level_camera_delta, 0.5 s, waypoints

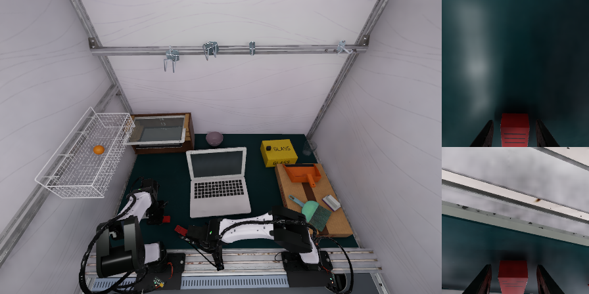R -37 873 230, -8 96 27, -95 0 -30, 45. L -297 873 310, 0 100 0, -7 0 100, 43. Camera 890, 0 75 66, 100 0 0

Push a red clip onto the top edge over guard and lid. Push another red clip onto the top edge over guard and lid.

R499499500500500501456 L500500500500500500457
